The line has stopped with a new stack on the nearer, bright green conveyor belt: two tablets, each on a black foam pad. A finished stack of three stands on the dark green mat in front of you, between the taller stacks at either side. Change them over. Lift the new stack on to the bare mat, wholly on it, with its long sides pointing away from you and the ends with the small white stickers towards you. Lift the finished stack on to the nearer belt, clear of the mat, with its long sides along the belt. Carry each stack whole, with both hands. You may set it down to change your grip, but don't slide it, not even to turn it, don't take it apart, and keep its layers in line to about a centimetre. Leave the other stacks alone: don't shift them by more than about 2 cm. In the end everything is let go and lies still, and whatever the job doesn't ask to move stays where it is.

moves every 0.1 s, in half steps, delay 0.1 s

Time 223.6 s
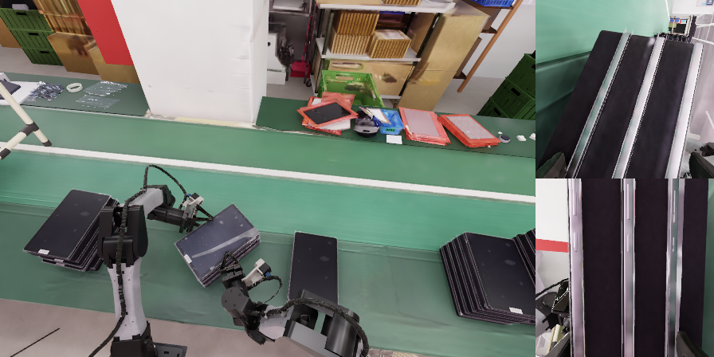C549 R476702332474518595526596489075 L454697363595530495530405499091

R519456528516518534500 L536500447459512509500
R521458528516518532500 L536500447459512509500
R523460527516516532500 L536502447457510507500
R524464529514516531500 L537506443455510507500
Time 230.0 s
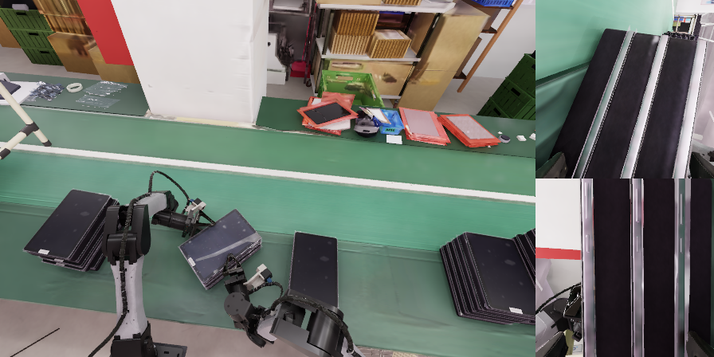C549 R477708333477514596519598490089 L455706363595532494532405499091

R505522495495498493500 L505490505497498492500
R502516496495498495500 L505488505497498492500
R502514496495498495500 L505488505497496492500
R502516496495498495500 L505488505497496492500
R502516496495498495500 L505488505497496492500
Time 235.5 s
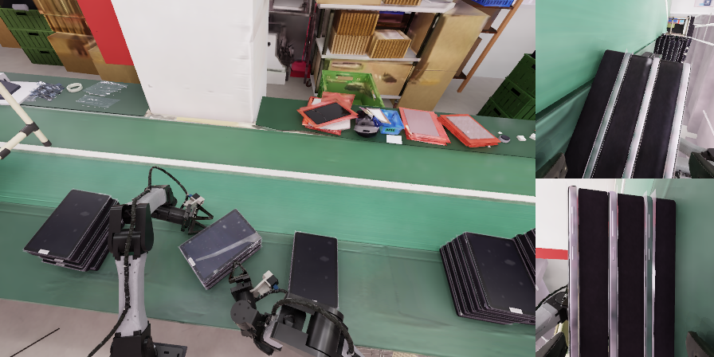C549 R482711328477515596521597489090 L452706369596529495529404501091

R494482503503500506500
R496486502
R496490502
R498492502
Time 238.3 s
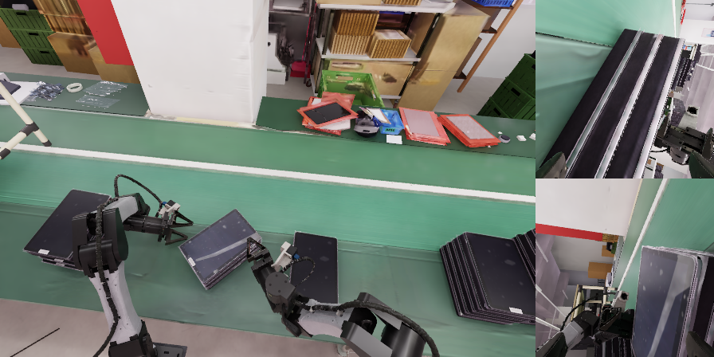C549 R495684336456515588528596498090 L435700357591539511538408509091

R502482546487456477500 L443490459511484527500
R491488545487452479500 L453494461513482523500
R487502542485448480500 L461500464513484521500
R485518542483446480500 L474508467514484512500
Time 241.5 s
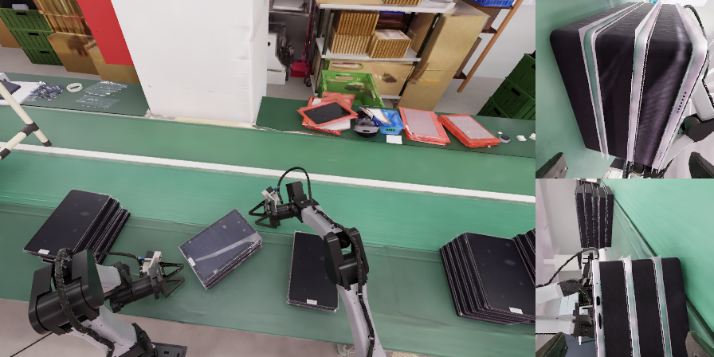C549 R495704375404526492524595519090 L437708324585520550517402509091

R503520490488496501500
R502504496
R500492500
R500492502
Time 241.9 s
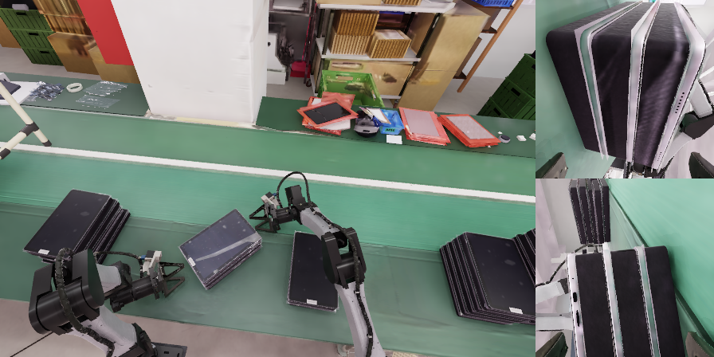C549 R495708373404524489523597513090 L437707325585519549518402508091

hold
hold
hold
hold
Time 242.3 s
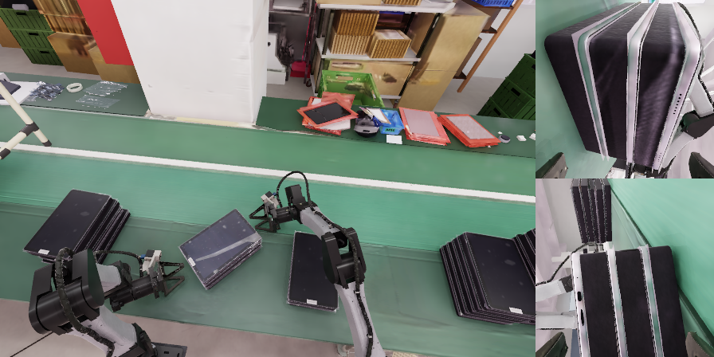C549 R495707373404524488522597513090 L437707325585519549518402507091

hold
hold
hold
hold
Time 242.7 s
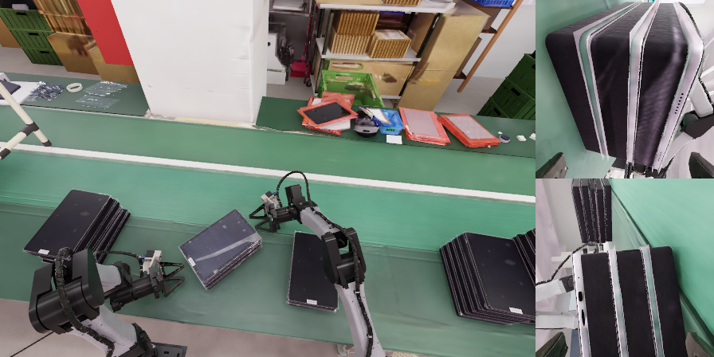C549 R495707373404524488522597513090 L437707324585519549518402507091

R498486500504502500500 L502496504502500502500
R496468498508502501500 L503490508504500503500
R496468497506502501500 L507490509504498503500
R495468495 L509490509504498503500
R493462495506502501500 L509494509
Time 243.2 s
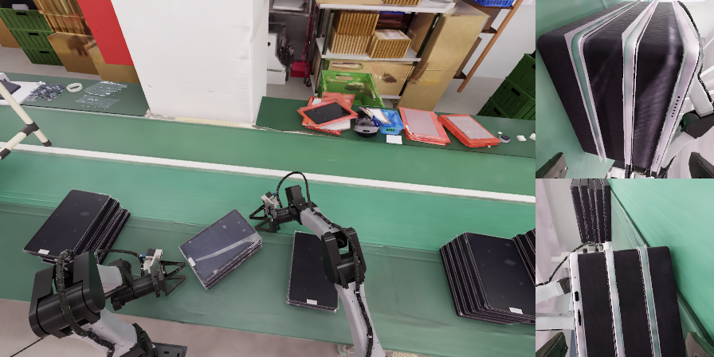C549 R495708373404524489522597513090 L438707325585520549519402507091

R491458495508502501500 L508496515
R489460493508502501500 L506496515
R487462492508500501500 L506496515
R487468490506500499500 L506500515502496502500
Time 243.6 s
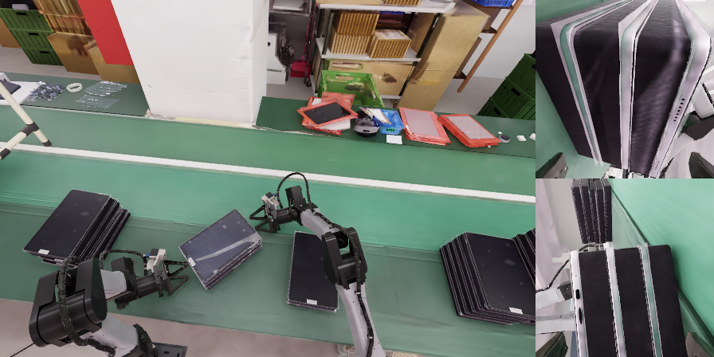C549 R495708372403523489522597513090 L441707326585520548518402508091

R485472490 L508506513498496500500
R484476488 L508508515
R485478490 L504508518
R485480490504502500500 L504508520
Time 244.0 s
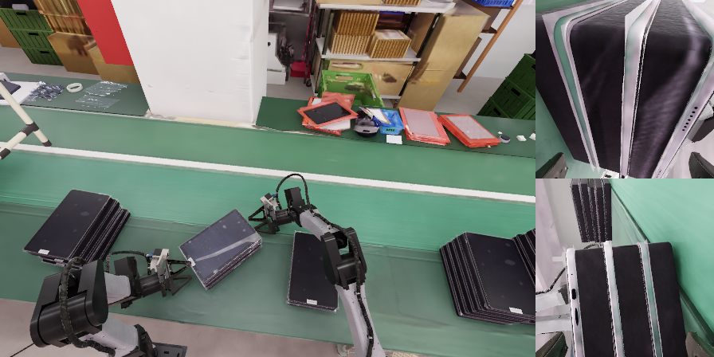C549 R494709371403523488522597512090 L443707326586519547516402510091

R485478492 L504508520500494504500
R487480493 L503506522503494506500
R485484492504502498500 L499506522503494506500
R485486492 L497502523505494507500
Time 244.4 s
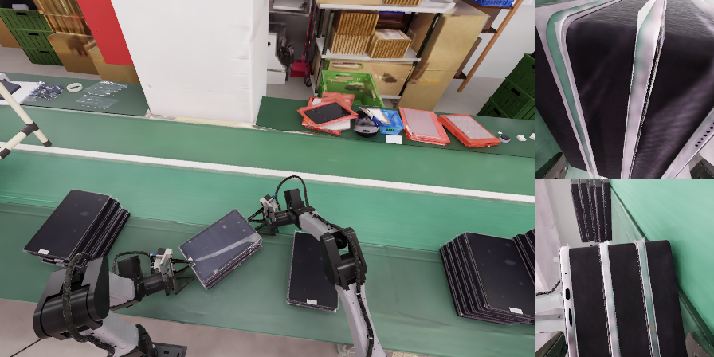C549 R494709371403522489521597513090 L445708327587518547514402511091

R485490490 L496500521507494509500
R487490490 L496500517507494509500
R487490490 L495502513505492507500
R487490490 L493504509505492507500
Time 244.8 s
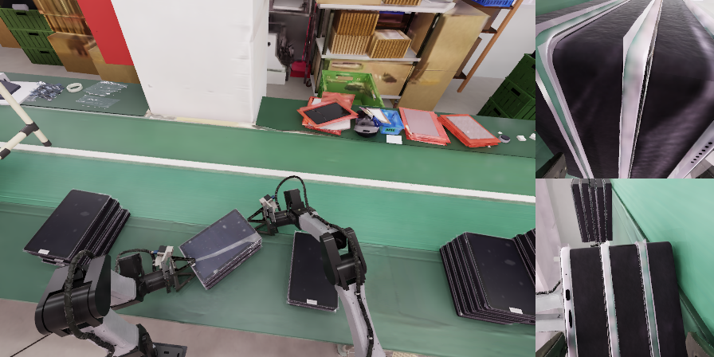C549 R493709371403522489520597514090 L445708329586518547515402510091

R487490490 L495504509503494508500
R489490489 L493504509503494508500
R487490490 L493504509503494508500
R489490491 L493502509505494505500
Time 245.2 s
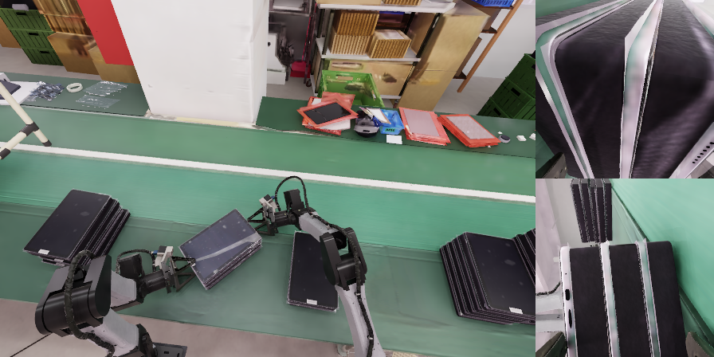C549 R493709370403523489521597513090 L445708329586519548516402510091

R492490497 L495500507504496503500
R500490502 L498498504
R507490505 L498500502
R507490507
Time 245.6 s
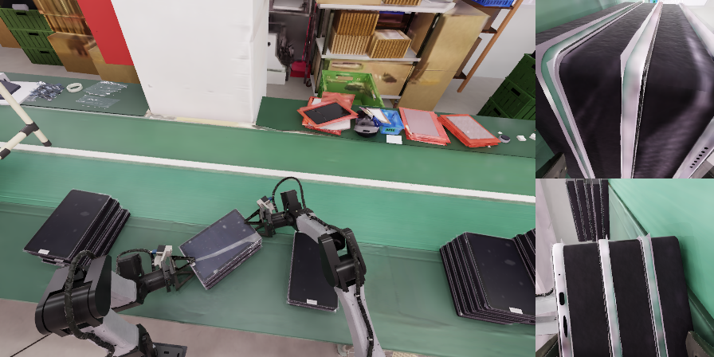C549 R491709369404525489523596513090 L445708330585520550518402508091

R507490507
R507492505
R504492503
R502494502
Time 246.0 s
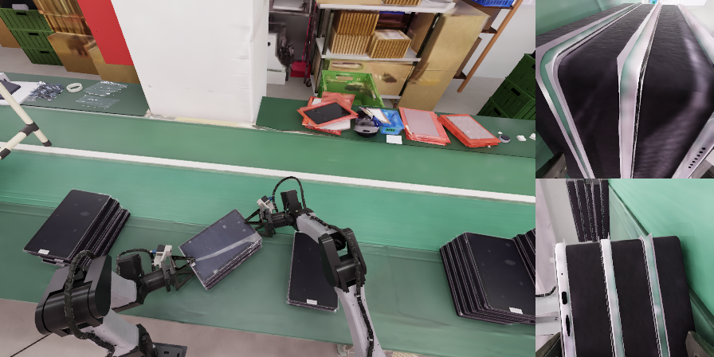C549 R491709369404525489523596513090 L445708330584519550518402508091

R500496502
hold
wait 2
R493496495498498502500 L506494503502502500500
R489492489 L511492507504504500500
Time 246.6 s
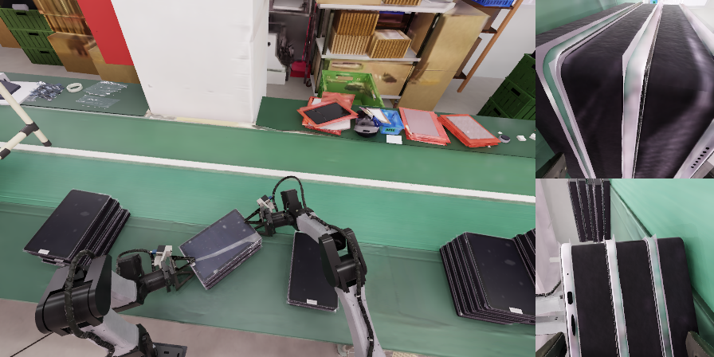C549 R491708369404525489523596514090 L445708330584520550518402508091

R488492487498496502500 L509490509
R493494489 L507490507506502501500
R495496491 L507488507508504501500
R495498491 L507482507512506501500
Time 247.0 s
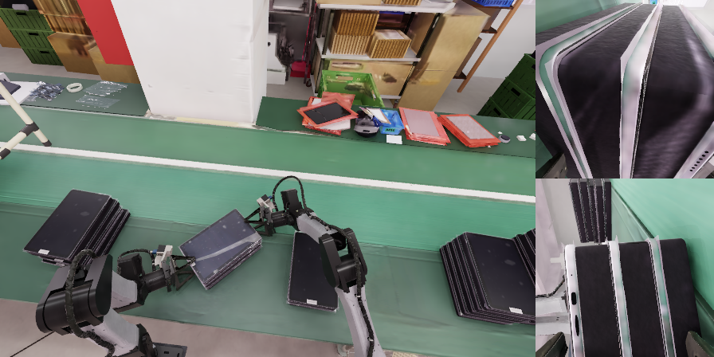C549 R491708369404524490523596514090 L445708330584519550517402509091

R495498491 L507476507514508500500
R495498493 L507476507516508500495
R495498493 L507474505516508500495
R495498493 L507472505516510498491
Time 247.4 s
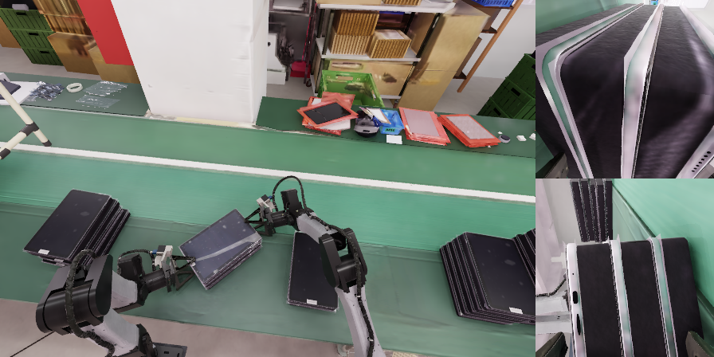C549 R490707369403523489522597514090 L445709330584520550518402510087

R495500495 L507472505516510498491
R497500494 L507470505518510498491
R498500496 L507470505518510498491
R498500496 L507470505518510498495
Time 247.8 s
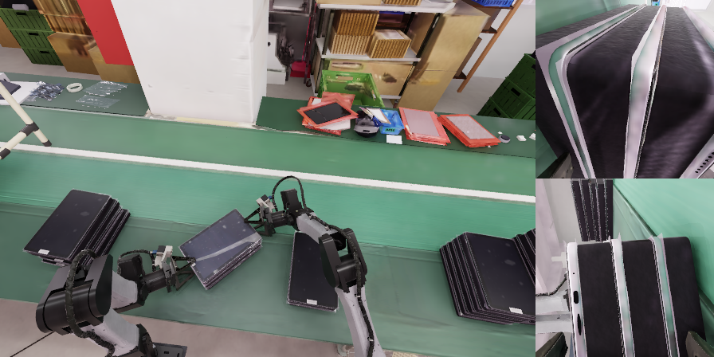C549 R490707368403523489522597514090 L445709330584521551518402511082

R498500496 L507470505518510498495
R498500496 L507470505518510498495
R498500496 L506470503518510498506
R498500496 L506472503516510498500
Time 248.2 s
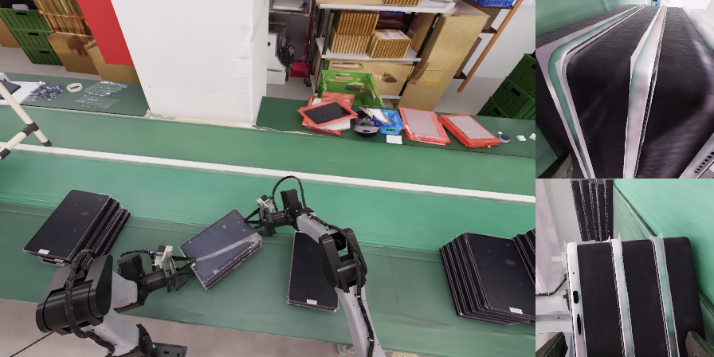C549 R490707368403523489522597514090 L445709330584521551518402511082

R498500496 L504474503514508498500
R498500496 L504478503512508499500
L504478503512508499500
R498502496 L504478503512508499500
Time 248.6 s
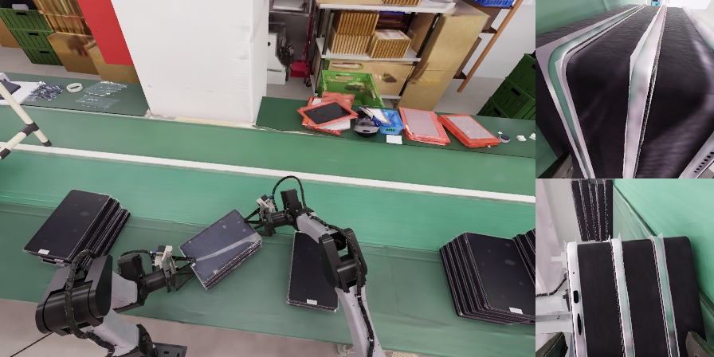C549 R490707368403524489522597514090 L445709330584521550518402511082

L504478503512508499500
L504478503514508498500
L504478503514508498500
L504478503514508498500
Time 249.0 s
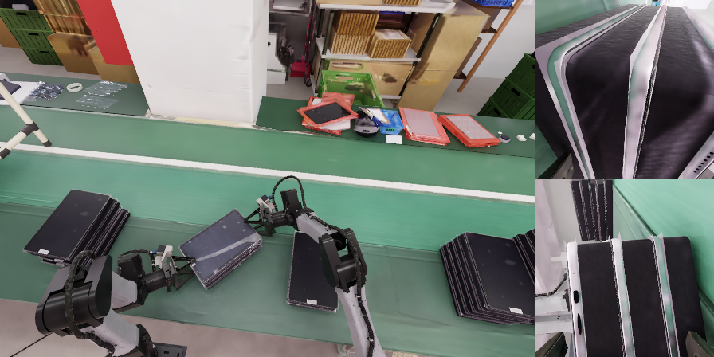C549 R490707368403524489522597514090 L445709330584521550518402511081

L504478503514508498500
L504478503512508499500
L504478503512508499500
L504478503512506499500
L504478503514506498500
L504480503514506498500
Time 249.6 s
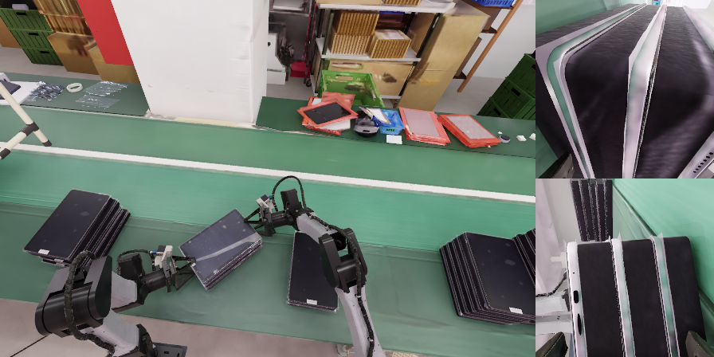C549 R490707368404524489522597514090 L445709330584521550518402511081

R496494500502498502500 L492482503512500497500
R494488501506498503500 L482482500508494497500
R494488501506498503500 L482484500508494497500
R494488501504498503500 L488488499506496499506
R494488501504498503500 L492496501
R494488501504498503500 L500494500504500500506
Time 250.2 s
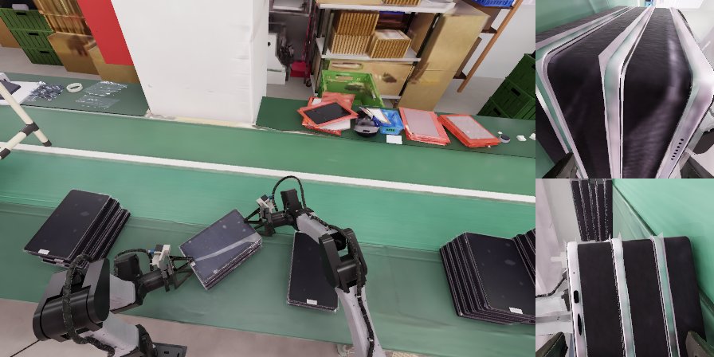C549 R490707368404524489522597514090 L444706330584517551516402508076

R494488501504498503500 L504490502506504499506
R494488501504498503500 L508486501508506499500
R496488500504498503500 L508482501508508499506
R496488502504498503500 L508482501508508499500
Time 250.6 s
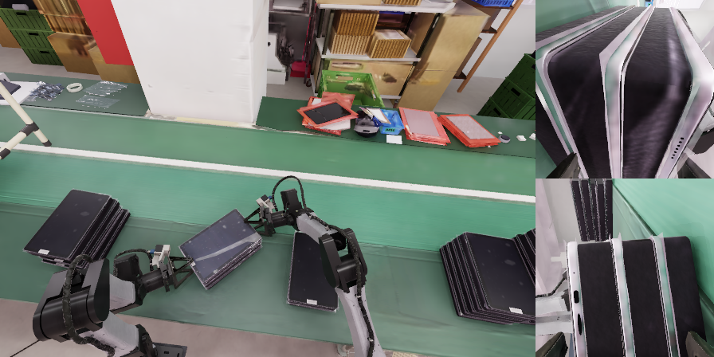C549 R490707368404524489522597514090 L444706330584517551516402508072

R496488502504498503500 L508482503510508497506
R496488502504498503500 L506488503508506499500
R496488502504498503500 L504488503508504499500
R496490502504498503500 L502490504506504499500
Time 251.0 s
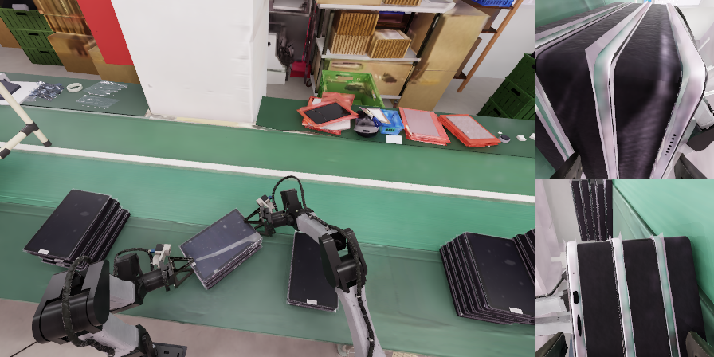C549 R490707368404524489522597514090 L444705330585517550516401506069

R496490502504498503500 L502490504506504497500
R496490502504498503500 L502490504506504497500
R496490500504498503500 L502490504506504497500
R496490502504498503500 L502490504506504499500
R496490502 L502490504506504499500
R496490500 L502490504506504499500
R496490500 L502490504506504499500
R498494500 L502496504504502500500
R498496498502498502500 L502502504500500502500
R498500498500498500500 L502508504496500502500
R500500498 L502508502
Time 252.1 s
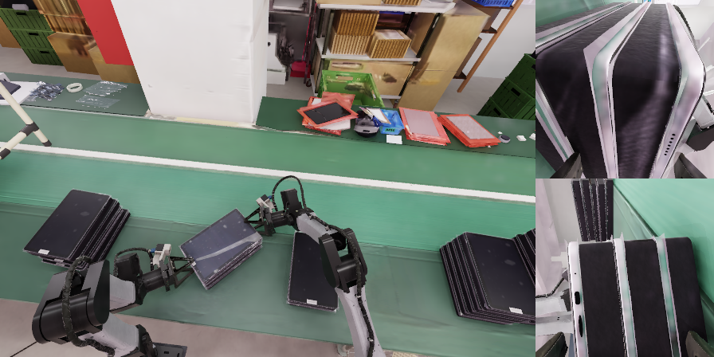C549 R490707368403523489522597514090 L445705330585517550516401506069

L502508502
L502508502
L502508502
L502508502
L502508502
L502508502
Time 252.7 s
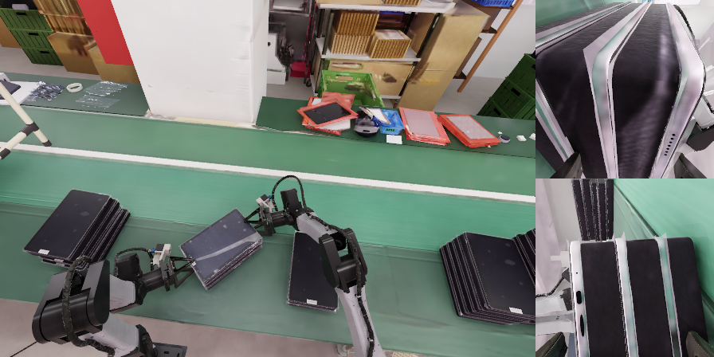C549 R490707368403524489522596515090 L445705330585517550516401506069

L502508502
L502508502
L502508502
L502508502
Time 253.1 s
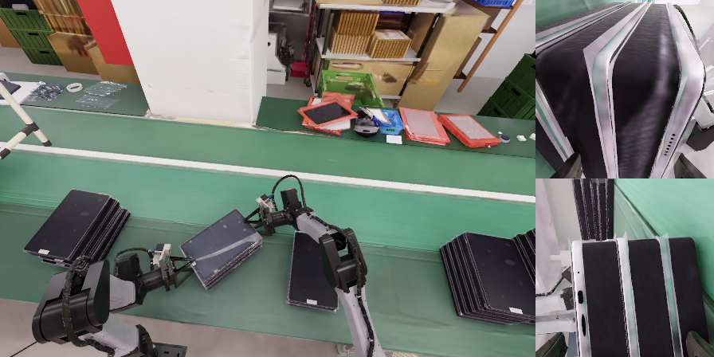C549 R490707368403524488522596515090 L445705330585517550516401506069

L502508502
L502508502
R500504498 L502508502
R500504498 L502508502
R500504498 L502508502
R500504498 L502508502
R500504498 L502508502
R500504498 L502508502
R509520507498504496500 L498508500494498503514
R518532514497508492500 L496506498495498505509
R520538518497510490500 L496510498491496505500
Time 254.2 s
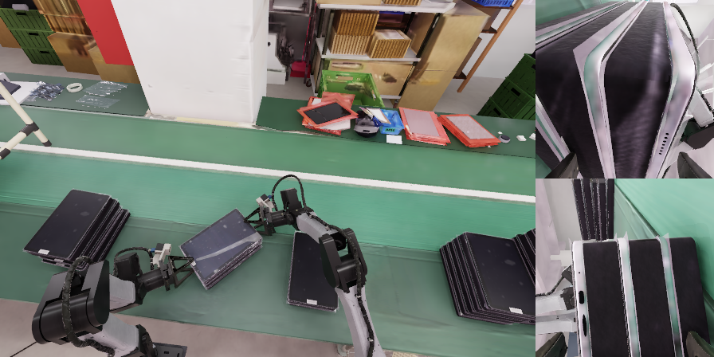C549 R490706368404524488522596515090 L445704330586515549515401504077

R520538516497510490500 L491522495489494507513
R520538516497510490500 L489530493489494505515
R520538516497510490500 L487536492488494503508
R520538516497510490500 L489544489482492504500
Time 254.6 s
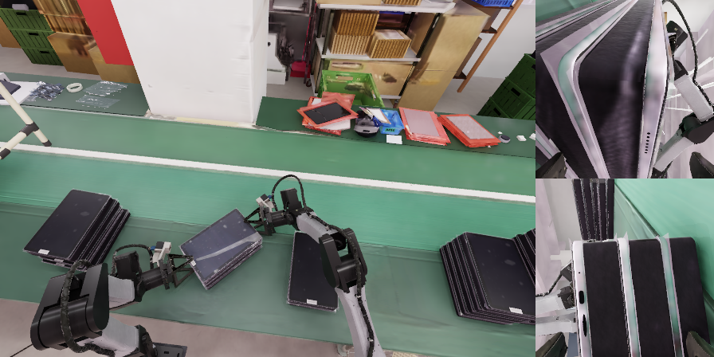C549 R490706368404524488522596515090 L445703329587514548516401500092

R520538516497510490500 L489542491480490504500
R520538516497510490500 L489542493476488505500
R518536514497510492500 L489542493474488505500
R518536514497508492500 L489542493474488505500
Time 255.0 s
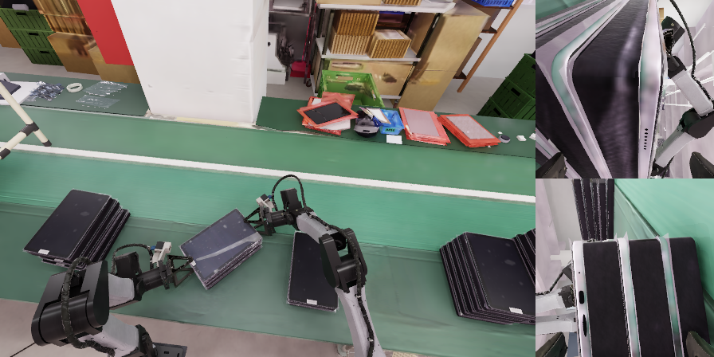C549 R490706368404524489522596515090 L445703329588512546516401497092

R518534514497508492500 L489542493474488505500
R516530512497508492500 L489542493474488505500
R511518507498504496500 L491540495476488505500
R509510505 L494538497477488507500
